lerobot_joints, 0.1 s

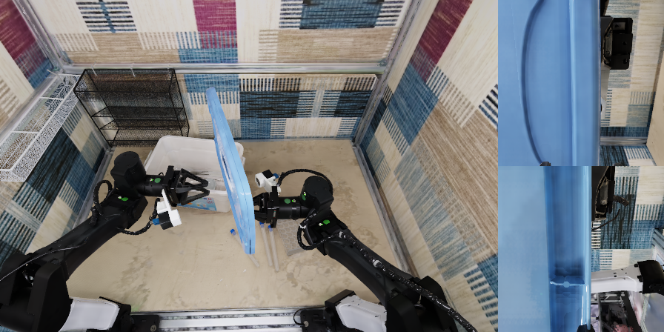R joints 24 66 38 30 -66 94, 214 -42 310, 0 100 2, -4 2 -100, 0. L joints -16 79 53 27 79 91, 268 56 323, -9 -100 0, -1 0 -100, 36. Camera -122 -53 886, 63 -2 -77, -3 -100 0
{"right_j1.pos": 23.8, "right_j2.pos": 65.8, "right_j3.pos": 38.4, "right_j4.pos": 30.5, "right_j5.pos": -65.6, "right_j6.pos": 94.0, "right_grip.pos": 0, "left_j1.pos": -15.9, "left_j2.pos": 79.3, "left_j3.pos": 52.8, "left_j4.pos": 26.5, "left_j5.pos": 78.9, "left_j6.pos": 90.8, "left_grip.pos": 38}

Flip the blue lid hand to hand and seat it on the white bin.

{"right_j1.pos": 23.5, "right_j2.pos": 65.9, "right_j3.pos": 38.3, "right_j4.pos": 31.2, "right_j5.pos": -65.5, "right_j6.pos": 94.0, "right_grip.pos": 0, "left_j1.pos": -15.9, "left_j2.pos": 79.3, "left_j3.pos": 52.8, "left_j4.pos": 26.5, "left_j5.pos": 78.9, "left_j6.pos": 90.8, "left_grip.pos": 39}
